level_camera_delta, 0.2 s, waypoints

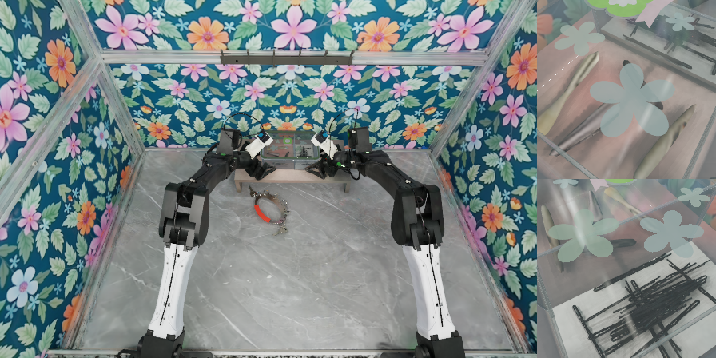R 158 797 725, -73 53 42, 51 2 86, 80. L -6 797 728, 71 53 46, 54 0 -84, 85. Camera 886, 0 78 63, 100 0 0

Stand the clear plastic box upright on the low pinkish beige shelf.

R497514497501495502499 L518516487499507498499
